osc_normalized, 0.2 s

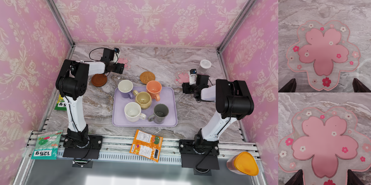R 388 -294 14, 70 11 -70, 15 -99 -1, 63. L 497 182 45, 63 -18 -75, -28 -96 -1, 83. Camera -151 -1 841, 49 3 -87, 5 -100 0

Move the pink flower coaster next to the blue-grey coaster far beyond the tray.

[0.008, 0.000, 0.093, 0.004, 0.002, -0.006, -0.29, 0.000, 0.000, 0.000, 0.000, 0.000, 0.000, -0.74]
